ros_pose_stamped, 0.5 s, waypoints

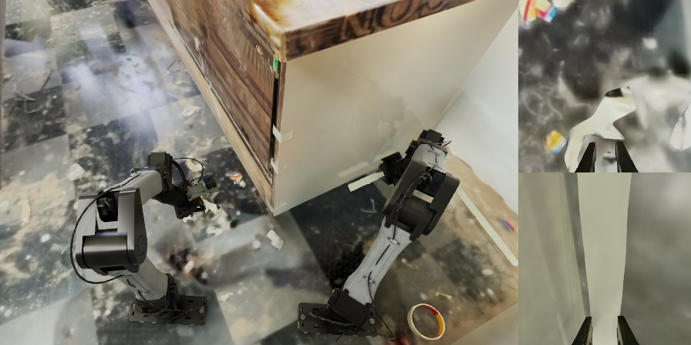R 452 -403 19, 37 24 -90, -79 -43 -44, 22. L 294 180 32, 19 -47 -86, -91 -42 3, 18. Camera -116 -29 857, 55 4 -83, 6 -100 0
right_pose: {position: {x: 0.4516, y: -0.4035, z: 0.0195}, orientation: {x: -0.840, y: 0.493, z: -0.101, w: 0.203}}
right_gripper: {position: 0.0219}
left_pose: {position: {x: 0.2937, y: 0.1802, z: 0.0322}, orientation: {x: 0.814, y: -0.518, z: 0.213, w: 0.153}}
left_gripper: {position: 0.0183}

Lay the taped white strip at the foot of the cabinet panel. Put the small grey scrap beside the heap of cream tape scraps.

right_pose: {position: {x: 0.4515, y: -0.4048, z: 0.0224}, orientation: {x: -0.843, y: 0.488, z: -0.100, w: 0.203}}
right_gripper: {position: 0.0000}
left_pose: {position: {x: 0.2945, y: 0.1781, z: 0.0390}, orientation: {x: 0.813, y: -0.516, z: 0.226, w: 0.151}}
left_gripper: {position: 0.0363}
